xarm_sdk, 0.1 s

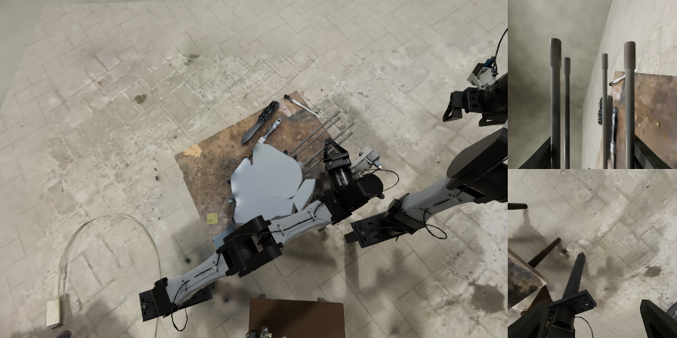R 185 -557 212, 1 2 -100, -46 -89 -2, 88. L 260 -232 121, 99 -9 -11, -12 -20 -97, 68. Camera 1 31 865, 34 -4 -94, -30 -95 -7
right.set_servo_cartesian([185.2, -557.4, 212.0, -178.7, -0.2, -27.3])
right.set_gripper_position(814)
left.set_servo_cartesian([259.9, -232.3, 120.6, -96.3, -12.2, -93.9])
left.set_gripper_position(623)

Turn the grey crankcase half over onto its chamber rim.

right.set_servo_cartesian([185.2, -557.3, 212.1, -178.6, -0.2, -27.3])
right.set_gripper_position(818)
left.set_servo_cartesian([257.4, -244.3, 87.6, -98.8, -4.7, -97.5])
left.set_gripper_position(253)
